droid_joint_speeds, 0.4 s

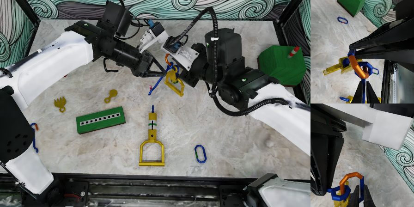R joints 30 81 59 -9 -10 -34, 366 -65 223, 65 56 -51, 76 -51 41, 6. L joints -28 109 92 -43 51 10, 332 -21 202, -9 -83 -54, -77 -29 57, 6. Camera -2 -18 698, 42 3 -91, 2 -100 -2

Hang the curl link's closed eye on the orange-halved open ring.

[-0.21, 0.36, 0.56, -0.65, -0.62, -0.21, 1.00, -0.03, -0.01, 0.11, -0.11, -0.08, -0.62, 1.00]
